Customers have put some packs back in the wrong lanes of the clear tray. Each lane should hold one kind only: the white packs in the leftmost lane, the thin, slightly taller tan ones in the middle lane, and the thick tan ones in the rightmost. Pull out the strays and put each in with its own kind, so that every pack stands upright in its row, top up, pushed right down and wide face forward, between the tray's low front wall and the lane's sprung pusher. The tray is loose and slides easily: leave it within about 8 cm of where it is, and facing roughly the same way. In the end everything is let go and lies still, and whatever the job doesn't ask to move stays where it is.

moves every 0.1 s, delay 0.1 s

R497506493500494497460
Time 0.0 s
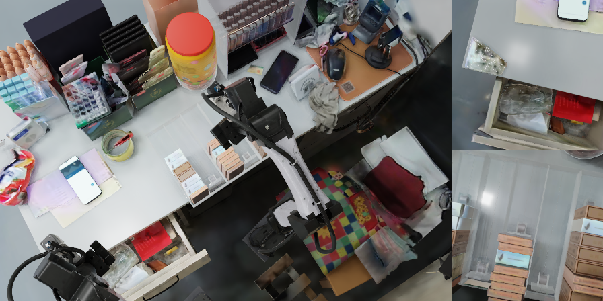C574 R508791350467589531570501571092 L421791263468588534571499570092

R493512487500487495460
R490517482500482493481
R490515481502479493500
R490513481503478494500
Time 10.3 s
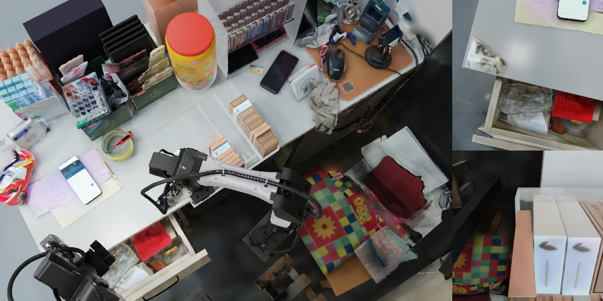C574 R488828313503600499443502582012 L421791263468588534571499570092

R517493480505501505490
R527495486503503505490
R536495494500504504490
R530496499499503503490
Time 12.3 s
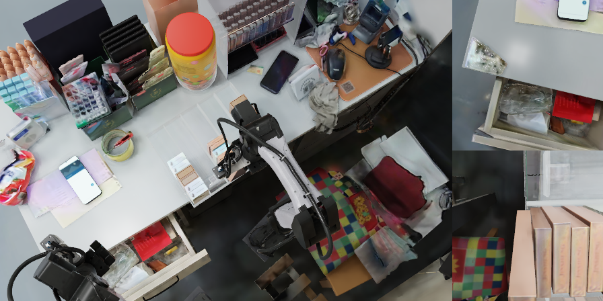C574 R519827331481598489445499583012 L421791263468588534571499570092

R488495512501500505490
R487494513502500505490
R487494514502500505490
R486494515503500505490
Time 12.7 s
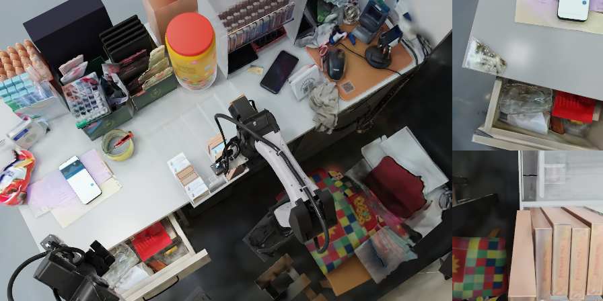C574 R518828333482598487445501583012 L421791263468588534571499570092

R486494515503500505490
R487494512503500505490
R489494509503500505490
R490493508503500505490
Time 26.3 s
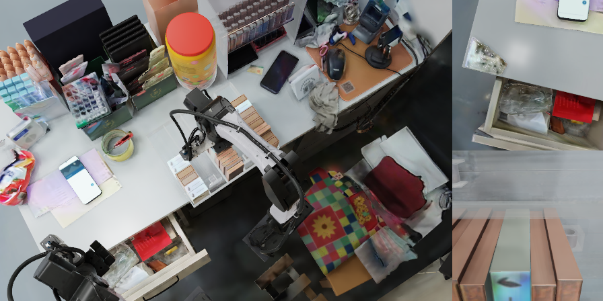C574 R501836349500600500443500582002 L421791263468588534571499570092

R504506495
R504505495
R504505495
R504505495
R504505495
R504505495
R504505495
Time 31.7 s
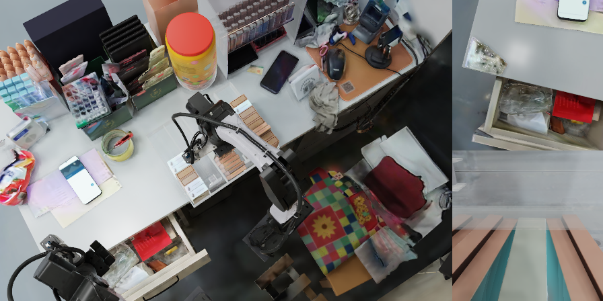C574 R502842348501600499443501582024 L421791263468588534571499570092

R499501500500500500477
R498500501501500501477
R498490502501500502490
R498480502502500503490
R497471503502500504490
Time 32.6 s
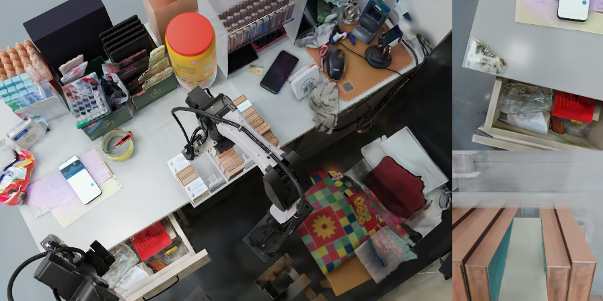C574 R503833349502600498443503582023 L421791263468588534571499570092

R495496501502500502490
R497499500
R497499500
R497499499
R497499499
R497499499
R497499499
R497499500
R497499500
R498499500
R496502499499500505490
R495505497497501508490
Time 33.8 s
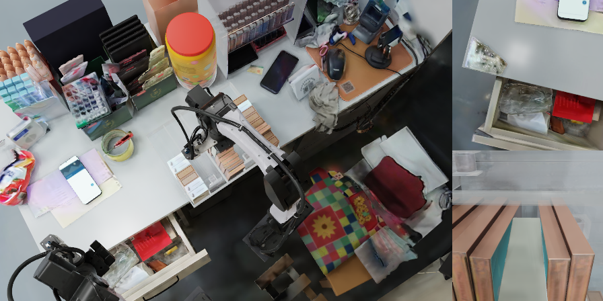C574 R503832349502600498443503582023 L421791263468588534571499570092

R482505490497500507490
R473502483499500504490
R464500476501500500490
R459500472502501497490
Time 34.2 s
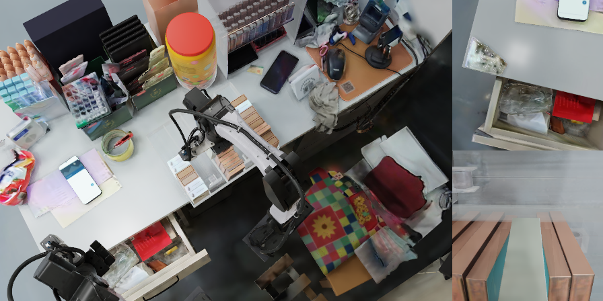C574 R499833346499600498442501581023 L421791263468588534571499570092

R470500482502503497490
R481500491502505497490
R487500496503505498490
R489499498502503498490
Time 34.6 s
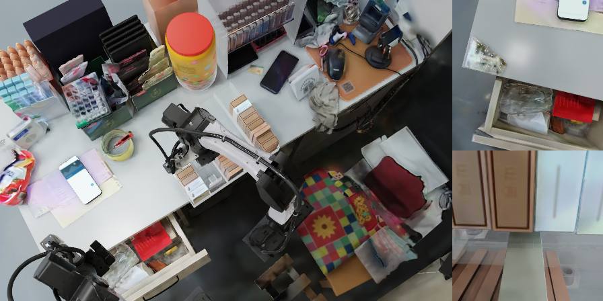C574 R490833339502600499442502581023 L421791263468588534571499570092

R493498499
R496490501
R498482501500501500490
R498465502501500503490
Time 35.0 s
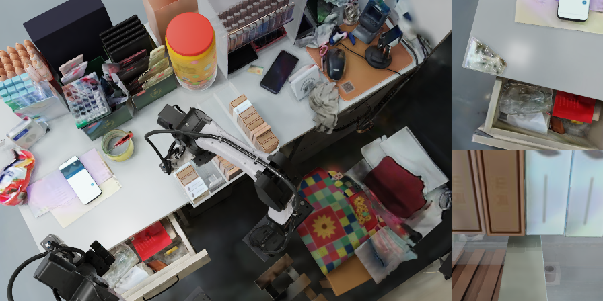C574 R489830340503600500443501582023 L421791263468588534571499570092

R499453502501500504490
R503456490504500506490
R507465478506500506490
R514480465505500504490
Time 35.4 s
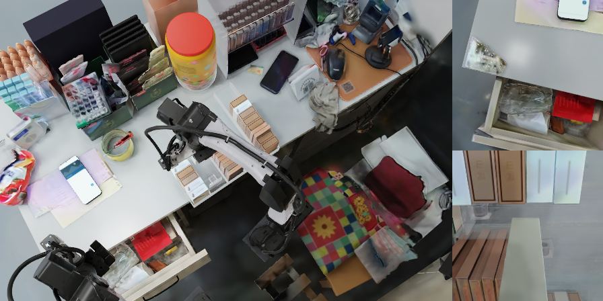C574 R489818339500600503443498582023 L421791263468588534571499570092

R516489457504501503490
R516500462
R517505463500503499490
R518506461499503498490
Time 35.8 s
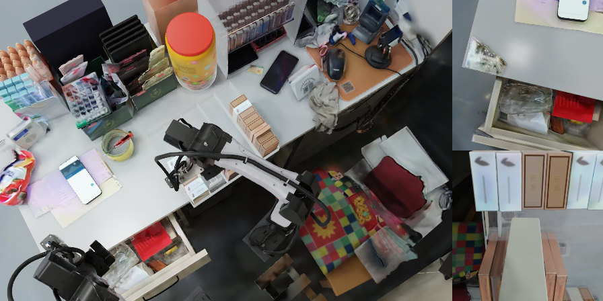C574 R494813326495600507442492581023 L421791263468588534571499570092

R517504462500503499490
R516503466500504499490
R516504468500504499490
R512510476497504500490
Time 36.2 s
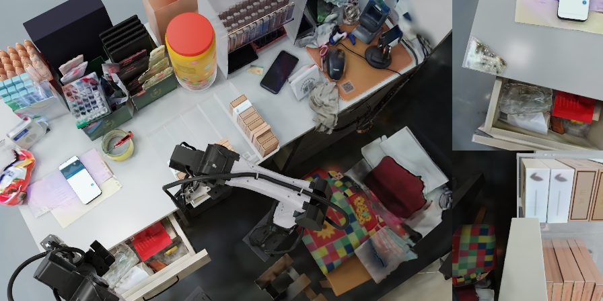C574 R498813314495600507441492580023 L421791263468588534571499570092

R508513483493504502490
R501523485489503506490
R495531482486501509490
R492536482485500511490
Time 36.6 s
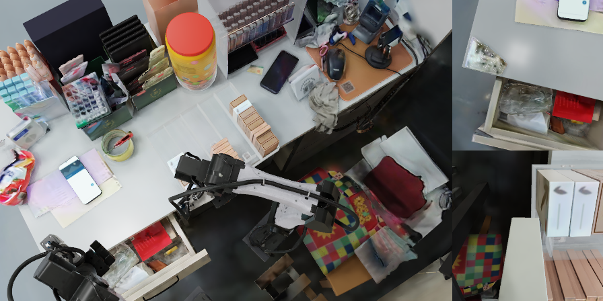C574 R498818310491599503443492582023 L421791263468588534571499570092

R490537482485499511490
R487527495488499507490
R486517505491498503490
R484511511494498502490
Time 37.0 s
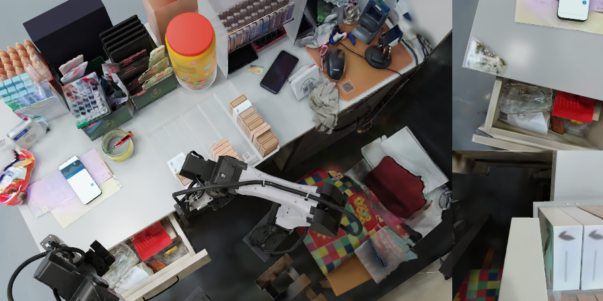C574 R494828309479598494446494584023 L421791263468588534571499570092

R486508510495497500490
R486502513498498502490
R485498514500498503490
R485496515501499504490
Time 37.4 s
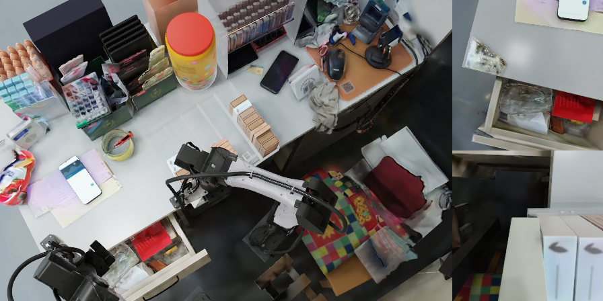C574 R491832312482598488444500583023 L421791263468588534571499570092

R486496513501499504490
R487496512501500503490
R487496512501500503490
R487496513502500503490
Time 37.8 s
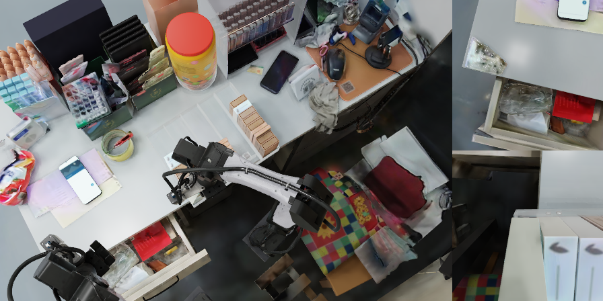C574 R489832315482598487444500583023 L421791263468588534571499570092

R487496513502500503490
R489496511502500503490
R491496509502500504490
R492496507502500504490
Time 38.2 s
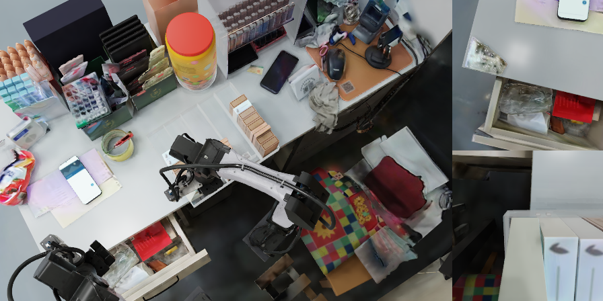C574 R488832316482598487444500583023 L421791263468588534571499570092

R492496506501500503490
R493496506501500503490
R493496506501500503490
R493496506501500503490
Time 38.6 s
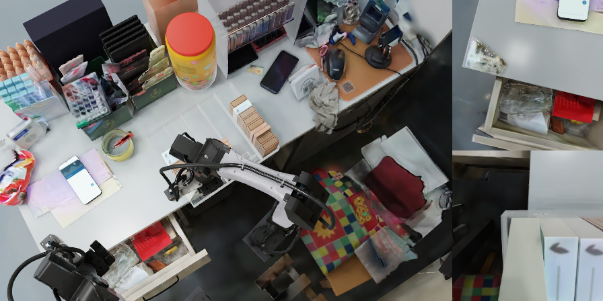C574 R488832317481597488444500583023 L421791263468588534571499570092

R493496505501500503490
R493496505501500503490
R493499505
R493502505
R493505505
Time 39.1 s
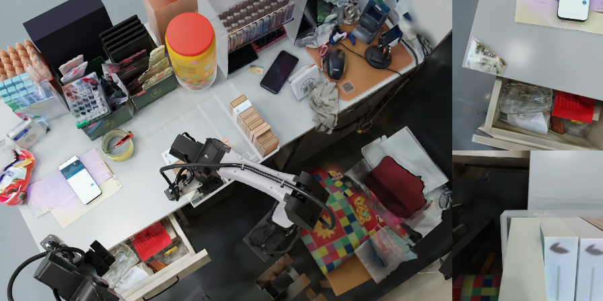C574 R488832317481597488444499583023 L421791263468588534571499570092

R495508504500500501490
R498512502
R500515501
R501516500
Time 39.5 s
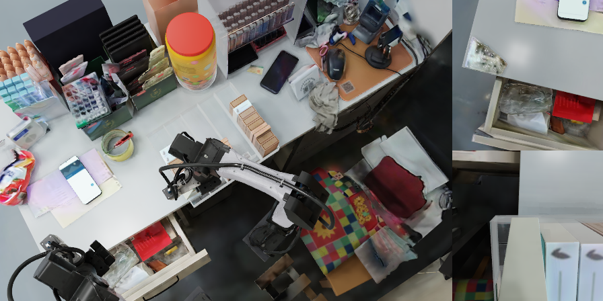C574 R486833318478597489444497583023 L421791263468588534571499570092

R501516500499500498490
R502514501
R503511501
R504508502
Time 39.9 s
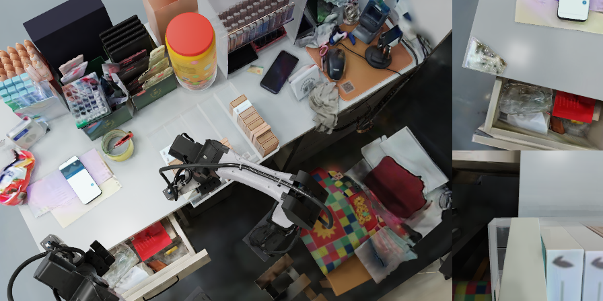C574 R486835318479597489444497583023 L421791263468588534571499570092

R506506503
R508505504
R510504505
R512504504
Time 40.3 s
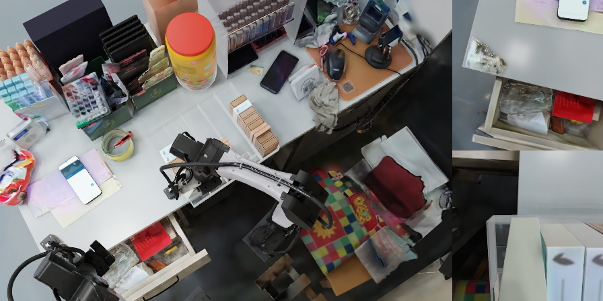C574 R486835319479597488444498583023 L421791263468588534571499570092

R512503504
R511502503
R511501503
R512501503
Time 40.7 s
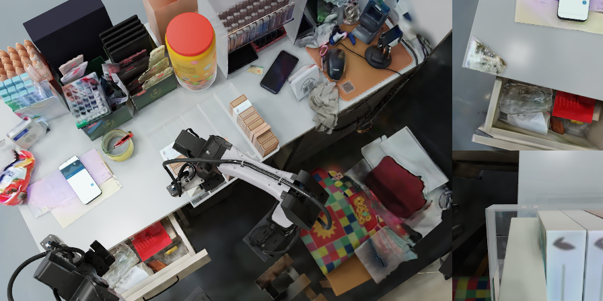C574 R489836320479597488444499583023 L421791263468588534571499570092

R511501503
R510505501502501500490
R510509499504501500490
R510511499504502500490
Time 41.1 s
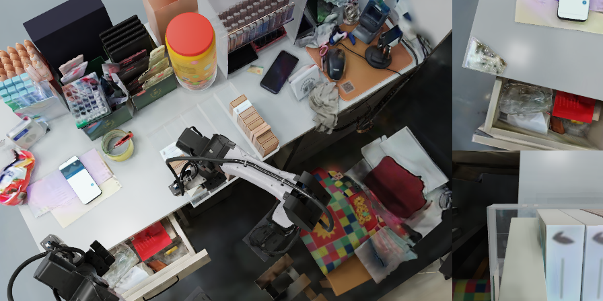C574 R489835320477596487443497582023 L421791263468588534571499570092

R509511499504502498490
R508512498505502495490
R508512497506502492490
R508512496507502491490
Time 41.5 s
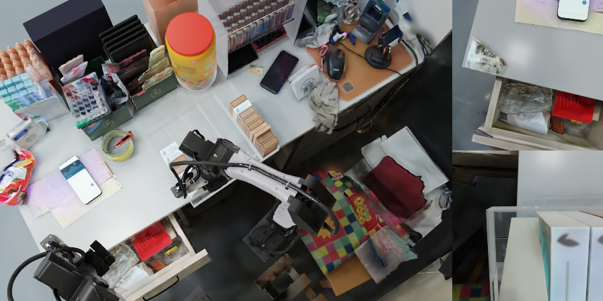C574 R489837320475596490444494582023 L421791263468588534571499570092

R508513496507502490490
R508514496507503490490
R508514496506503490490
R506513496506503490490
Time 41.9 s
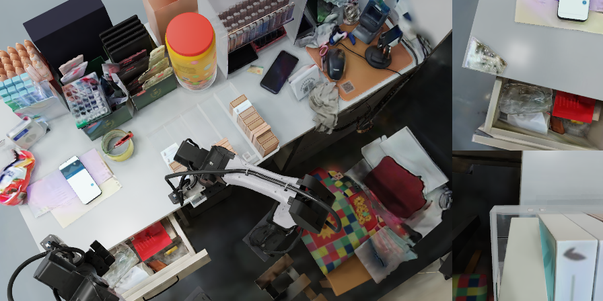C574 R489838317480598497443491582023 L421791263468588534571499570092

R505512495506503490490
R504511495507503489490
R502508496507503490490
R500506497508503491490
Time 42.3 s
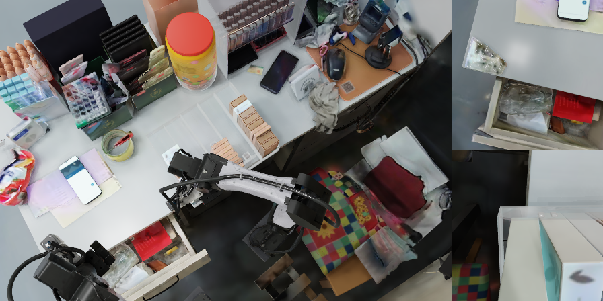C574 R489840315487599501442492581023 L421791263468588534571499570092

R497502499508503492490
R498501500507503494490
R499503500504502496490
R500505499503502498490
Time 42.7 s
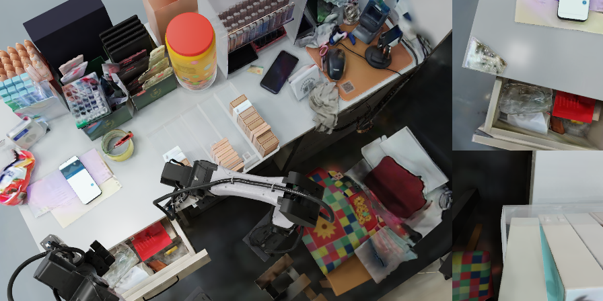C574 R488841314494600507443491581023 L421791263468588534571499570092

R501508498502501498490
R502511497501501497490
R503513495501501497490
R503513495501501497490
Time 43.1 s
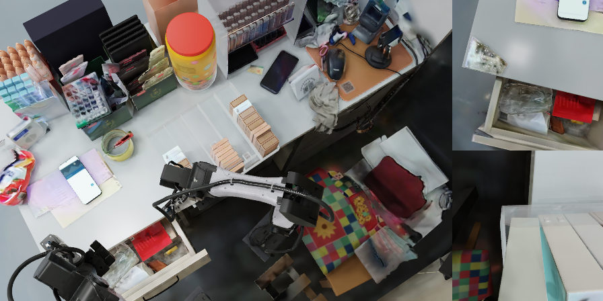C574 R488841314494599508443490582023 L421791263468588534571499570092

R504512496500501497490
R504512496499501497490
R504512496499501497490
R504512496499501497490
R504512496499501497490
R504512496499501497490
R504512496499501497490
R504512496499501497490
R504512496499501497514
R504512496499501497510
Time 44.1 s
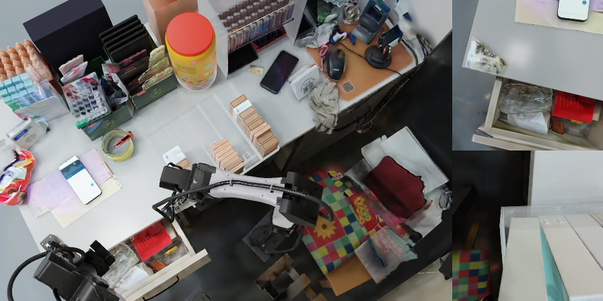C574 R488842313494599509443489582023 L421791263468588534571499570092

R504512496499501497507
R503507497
R502502498
R502502498
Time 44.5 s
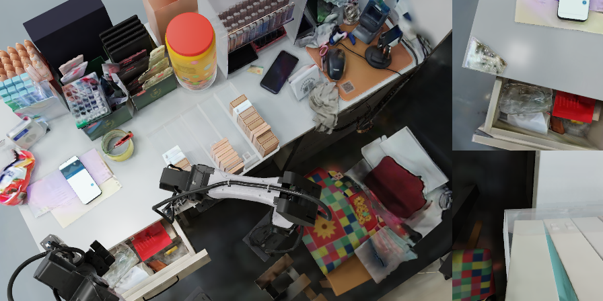C574 R488844313496600509444490582032 L421791263468588534571499570092

R499488501501499501500
R497473503501499503500
R497455505501499503500
R496442507501499505500
R505455516501499506500
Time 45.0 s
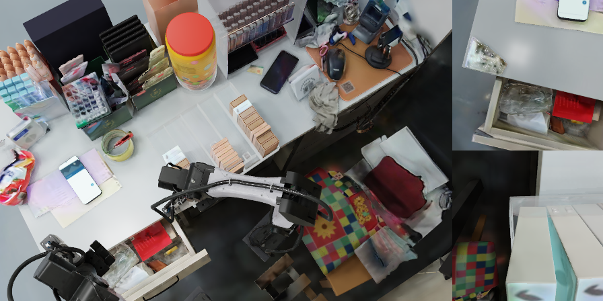C574 R489837313499600508444492582032 L421791263468588534571499570092

R517472525500499505500
R520484523499498502500
R522489522498496502500
R524491524497495502500
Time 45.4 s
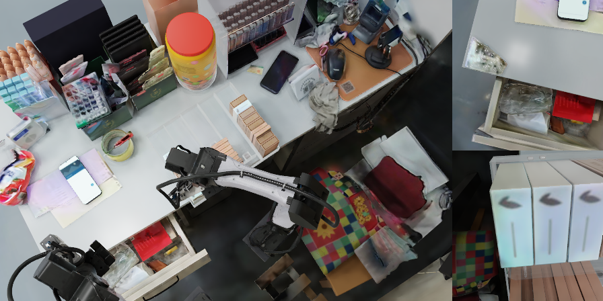C574 R495830321498600509446492584032 L421791263468588534571499570092

R526492522497495502500
R527494522497494501531
R529496522497493501531
R527497520497493501515
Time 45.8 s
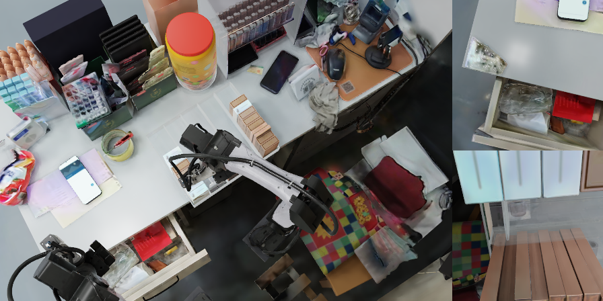C574 R503829331498600508448493585055 L421791263468588534571499570092

R527496520497493501500
R527496522496493501500
R525496523497494501500
R523496525497493501500
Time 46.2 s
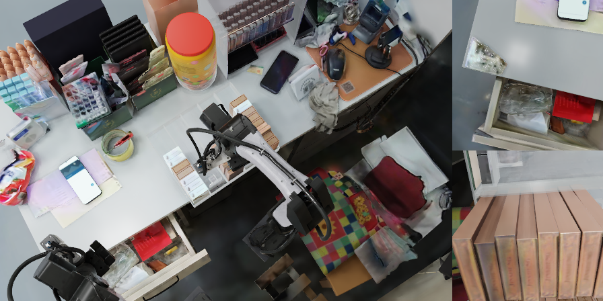C574 R513829340500600505448495585063 L421791263468588534571499570092

R523494527497493501500
R521492527498493502500
R522492528499493502500
R524493529499494502500
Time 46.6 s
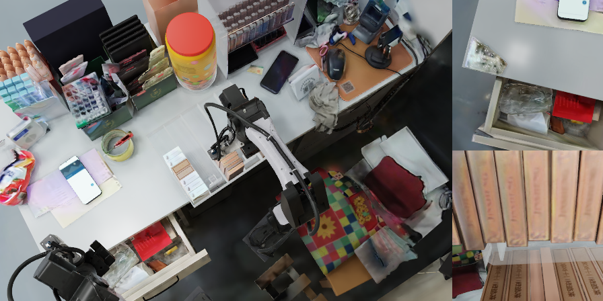C574 R522830349501600502447499585063 L421791263468588534571499570092

R523493527499494502500
R518501522499494502500
R513506517499494502500
R510509513499495502500
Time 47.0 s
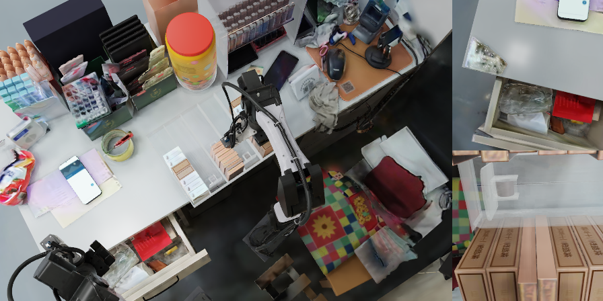C574 R530831356502600499446502584063 L421791263468588534571499570092

R508509510499496502500
R505510505499497502500
R502511500498497501500
R501512497497498501500
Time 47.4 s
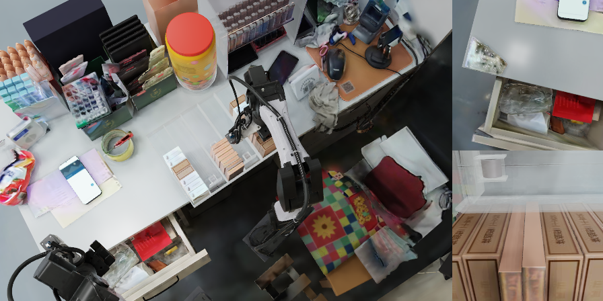C574 R533834360502600500444501583063 L421791263468588534571499570092

R501510497497498501500
R501510497
R501510497
R500506497499499502500
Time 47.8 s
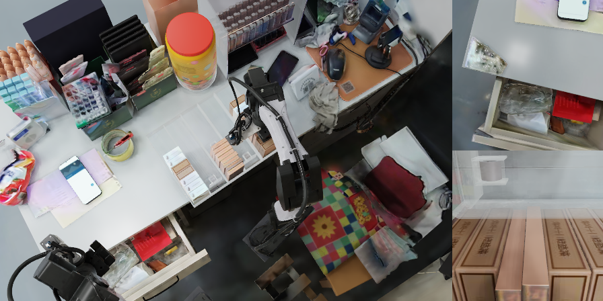C574 R533837360502600500444501583063 L421791263468588534571499570092

R500501498
R500499498
R500499498
R500499498
R500499498
R500499498
R500499498
R500499498
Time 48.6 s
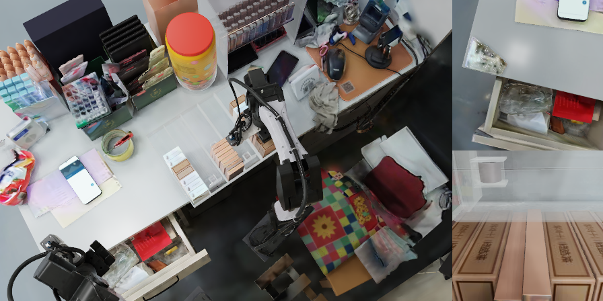C574 R533838360502600500443501582063 L421791263468588534571499570092

R499499498
hold
hold
hold
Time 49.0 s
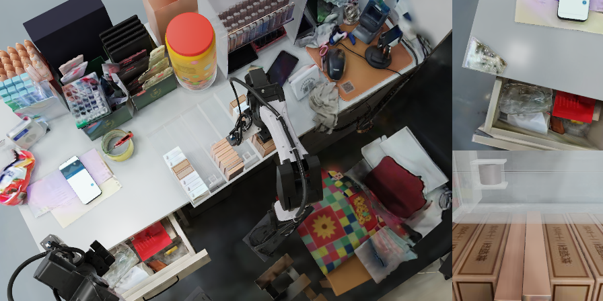C574 R533838360500600499443501582063 L421791263468588534571499570092

hold
R500499500501500500460
R500499500501500500460
R500499499500500500460
